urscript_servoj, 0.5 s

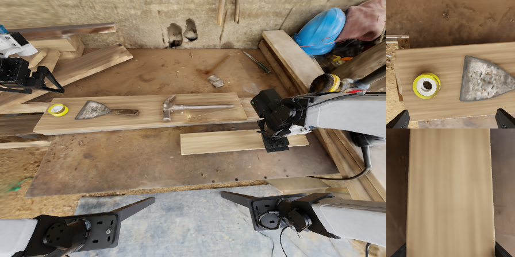R joints 11 92 45 -44 30 101, 246 -348 33, 8 -49 -87, -100 -1 -8, 80. L joints 18 109 102 -70 5 19, 397 424 176, 24 0 -97, -2 -100 -1, 94. Camera 103 -7 451, 44 -7 -90, -8 -100 4
servoj([0.1855, 1.6015, 0.7820, -0.7665, 0.5177, 1.7696]) # right
rq_move(39) # right
servoj([0.3135, 1.9021, 1.7870, -1.2236, 0.0794, 0.3246]) # left
rq_move(3) # left

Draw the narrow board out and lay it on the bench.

servoj([0.1908, 1.6760, 0.7226, -0.7253, 0.5327, 1.7772]) # right
rq_move(150) # right
servoj([0.3193, 1.8789, 1.7826, -1.2307, 0.0987, 0.3323]) # left
rq_move(1) # left
